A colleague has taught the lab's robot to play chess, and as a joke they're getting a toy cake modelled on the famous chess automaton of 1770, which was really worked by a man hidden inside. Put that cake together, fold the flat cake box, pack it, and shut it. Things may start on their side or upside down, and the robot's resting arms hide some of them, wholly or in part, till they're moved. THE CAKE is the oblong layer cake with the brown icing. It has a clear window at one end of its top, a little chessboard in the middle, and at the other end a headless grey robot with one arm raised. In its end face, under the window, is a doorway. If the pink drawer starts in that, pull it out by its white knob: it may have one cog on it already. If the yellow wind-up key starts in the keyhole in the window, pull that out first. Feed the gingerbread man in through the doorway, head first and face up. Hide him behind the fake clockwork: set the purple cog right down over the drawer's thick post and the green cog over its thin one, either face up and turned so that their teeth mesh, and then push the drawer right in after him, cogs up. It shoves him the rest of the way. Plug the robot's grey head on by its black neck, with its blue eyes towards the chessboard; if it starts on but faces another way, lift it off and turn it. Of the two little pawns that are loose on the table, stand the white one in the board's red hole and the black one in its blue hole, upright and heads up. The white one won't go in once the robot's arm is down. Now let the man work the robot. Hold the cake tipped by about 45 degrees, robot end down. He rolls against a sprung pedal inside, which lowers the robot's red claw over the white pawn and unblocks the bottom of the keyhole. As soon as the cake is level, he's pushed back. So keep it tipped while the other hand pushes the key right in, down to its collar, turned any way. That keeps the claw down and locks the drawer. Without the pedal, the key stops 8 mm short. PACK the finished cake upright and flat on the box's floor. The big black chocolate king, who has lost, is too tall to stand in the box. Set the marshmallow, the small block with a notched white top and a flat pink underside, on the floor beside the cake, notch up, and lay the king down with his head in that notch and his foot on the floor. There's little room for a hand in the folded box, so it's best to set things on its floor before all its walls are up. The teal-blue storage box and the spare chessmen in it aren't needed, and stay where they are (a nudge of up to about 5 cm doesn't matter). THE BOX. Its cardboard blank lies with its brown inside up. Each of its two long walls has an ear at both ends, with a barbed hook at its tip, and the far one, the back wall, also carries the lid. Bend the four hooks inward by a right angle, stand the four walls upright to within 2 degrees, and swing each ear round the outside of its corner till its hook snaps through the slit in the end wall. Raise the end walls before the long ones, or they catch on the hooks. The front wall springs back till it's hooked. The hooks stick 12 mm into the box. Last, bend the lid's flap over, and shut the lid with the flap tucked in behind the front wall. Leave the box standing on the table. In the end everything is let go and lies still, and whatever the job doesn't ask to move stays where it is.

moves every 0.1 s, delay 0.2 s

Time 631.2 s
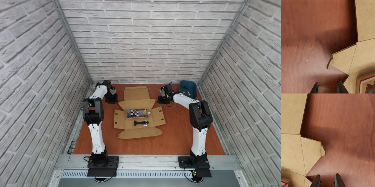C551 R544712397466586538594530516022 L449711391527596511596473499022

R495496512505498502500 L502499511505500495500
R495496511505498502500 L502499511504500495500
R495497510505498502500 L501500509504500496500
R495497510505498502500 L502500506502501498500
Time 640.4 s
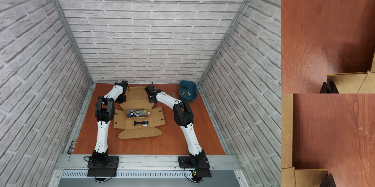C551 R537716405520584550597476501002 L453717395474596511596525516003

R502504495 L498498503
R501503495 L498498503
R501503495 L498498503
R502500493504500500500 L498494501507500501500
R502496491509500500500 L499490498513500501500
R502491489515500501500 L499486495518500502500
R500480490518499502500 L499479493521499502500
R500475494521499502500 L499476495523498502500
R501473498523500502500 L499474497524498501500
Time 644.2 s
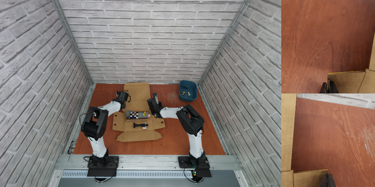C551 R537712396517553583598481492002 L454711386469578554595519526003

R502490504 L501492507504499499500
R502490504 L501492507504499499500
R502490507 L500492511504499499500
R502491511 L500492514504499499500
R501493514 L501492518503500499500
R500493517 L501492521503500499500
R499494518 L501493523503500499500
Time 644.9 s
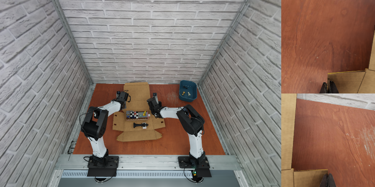C551 R537711396517552583598481492002 L454711387469578555595519526003

R500499517 L500497522
R502505514 L498502518
R503509514 L498503517
R504512515 L498504517
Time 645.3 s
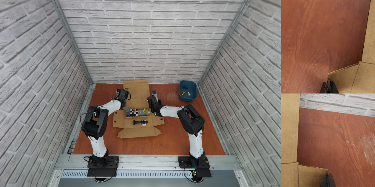C551 R536707399516550585598482492002 L455708391470576557595517527003

R504512514 L498504516
R504512511 L498504513
R504512508 L498504510
R504512507 L498505509
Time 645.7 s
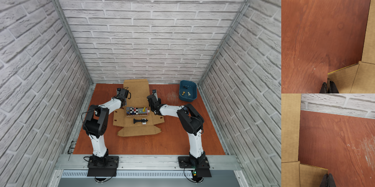C551 R536706402516550585598482492002 L455708393469576558595517528003

R504513507 L498505509
R504512505 L498504507
R504510504 L498503506
R504510504 L499503506
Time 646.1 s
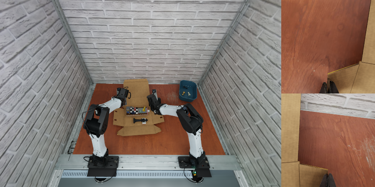C551 R536707403516550585598482492002 L454708394469576557595518528003

R504510504 L499503506
R504510504 L499503505
R504510504 L499503505
R504510503 L499503505
R503507501 L499503505
R503506499 L499503505
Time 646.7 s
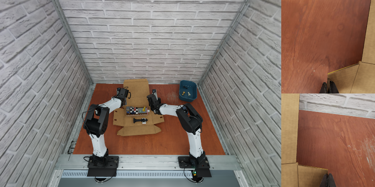C551 R536708403516550585598482492002 L454708394469576557595517528003

R502505499 L499503504
R502505498 L499502503
R502505498 L499502501
R501505498
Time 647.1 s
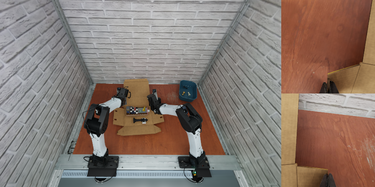C551 R536708404517550585598482491002 L454708395469576557595518527003

R501505498
R501505498
R501505498
R501505498
R501505498
R501505498
R502505498
R501505498
R501504498
R501504498
R501504498499500499520 L500500500500500500520
R501504498499500499520 L500500500500500500520
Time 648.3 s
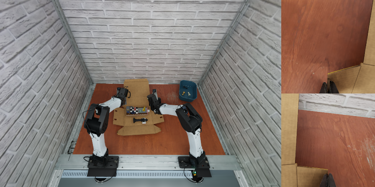C551 R537708404517550585598482491002 L454709396470576557595517527003

R501503498499500499512 L501502497499501501511
R500501498 L504508491495502502500
L505511488494503502500
R499500498 L505511488493503502500
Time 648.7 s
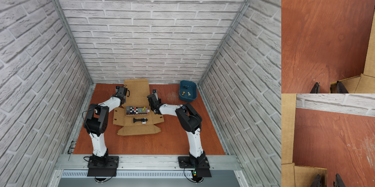C551 R537709404517551584598482491022 L453706399470573561594514530022

R499500498 L505511487493503503500
R499500498 L505512487493503503500
R499500498 L505512487493503503500
L505512487493503502500
L506512487493503502500
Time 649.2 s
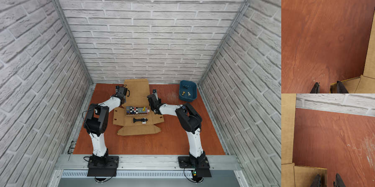C551 R537709404517551584598482491022 L453706399469573561594514531022

L506512487493504502500
L506512487493504502500
L505512487492504502500
L505513486492504503500
L506512486492504503500
L505513486492504503500
L505513486492504503500
L505513486492504503500
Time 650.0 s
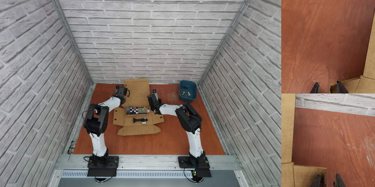C551 R537710404518551584598482491022 L453706399469573561594513531022

R500498500 L505513486492504503500
L506512486492504503500
L504512487492503502500
R500498501 L503511488493503502500
R500498501 L504510490494503502500
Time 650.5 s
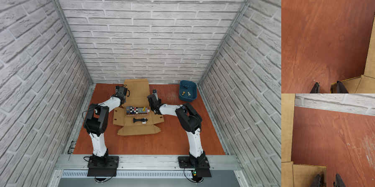C551 R537710404518551584598481491022 L453706399469573560594514531022

R499498501 L504509491495503502500
R499497500 L504509491495503502500
R499498500 L504509491495503502500
R499497501 L504509491495503502500
R500498501 L504509491495503502500
R500498501 L503509491495502501500
R500498501 L502508493496502501500
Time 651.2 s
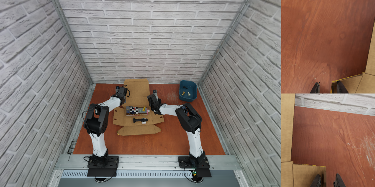C551 R537710404518551584598481491022 L453707398469574559594515530022

R499498500 L500507494497501500500
R499498500 L500506495
R499498500 L500506495
R500498501 L500506496
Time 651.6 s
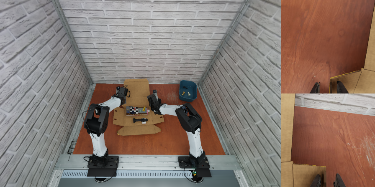C551 R537710404518551584598481491022 L453707397469575558594517529022

R500498501 L500505496
R500499500497498503495 L501504495492501501495
R500499500494496505495 L501503493486501502495
R498500499491494508495 L502501495488501502495
R498497500490494510495 L502500496492501500495
R496491501494495509495 L502504493494500501495
R493487502497497508500 L504504496496499501495
